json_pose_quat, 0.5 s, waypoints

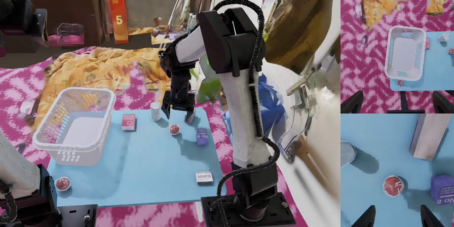R 370 -108 81, 0 -2 -100, -26 -97 2, 61. L 278 270 414, 45 -1 -89, -3 -100 0, 94. Camera -249 0 666, 73 -9 -67, -9 -100 4
{"right": {"position": [0.370, -0.108, 0.081], "rotation": [0.010, 0.991, -0.131, 0.001], "gripper": 0.061}, "left": {"position": [0.278, 0.270, 0.414], "rotation": [0.003, 0.972, -0.014, 0.234], "gripper": 0.094}}

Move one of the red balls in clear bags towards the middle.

{"right": {"position": [0.369, -0.102, 0.079], "rotation": [0.007, 0.991, -0.133, -0.008]}}
